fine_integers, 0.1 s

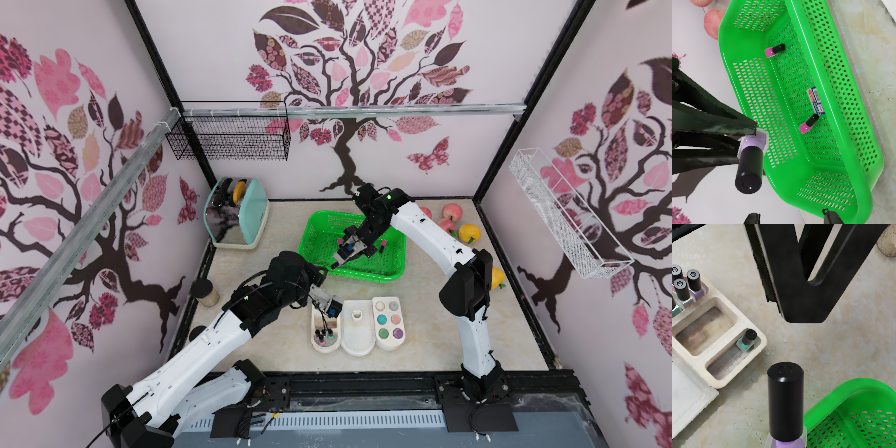R 298 48 219, -25 62 -74, 66 67 34, 17. L 238 106 235, 62 -51 -59, -40 44 -80, 29. Camera -132 65 887, 64 0 -76, -1 -100 -1
29816,4795,21942,-8353,-24213,-7457,1727,23833,10614,23467,-9641,22854,-11094,2929

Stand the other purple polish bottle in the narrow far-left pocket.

29879,4725,21673,-8408,-24271,-7440,264,24072,9971,24969,-9382,22484,-11945,2964
